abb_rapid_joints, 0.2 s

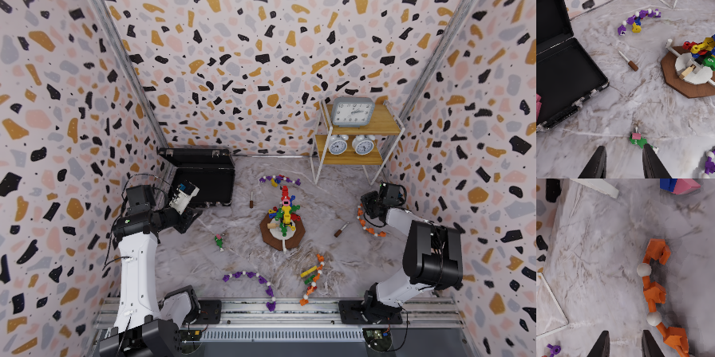R joints -14 93 48 -1 -7 56, 408 -381 78, 69 -5 -72, -67 -42 -61, 23. L joints 20 59 60 -58 39 45, 257 287 239, 61 -46 -64, -60 -80 0, 30. Camera -129 62 879, 64 -2 -77, 0 -100 2
T_ROB_R: MoveAbsJ [-13.6,93.5,47.9,-0.8,-6.8,56.0], vmax, fine, tool0;
T_ROB_R: g_MoveTo 23.3;
T_ROB_L: MoveAbsJ [20.1,58.7,59.9,-58.3,39.2,45.1], vmax, fine, tool0;
T_ROB_L: g_MoveTo 30.5;

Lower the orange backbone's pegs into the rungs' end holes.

T_ROB_R: MoveAbsJ [-16.0,96.6,50.5,-3.5,-2.1,66.9], vmax, fine, tool0;
T_ROB_R: g_MoveTo 22.8;
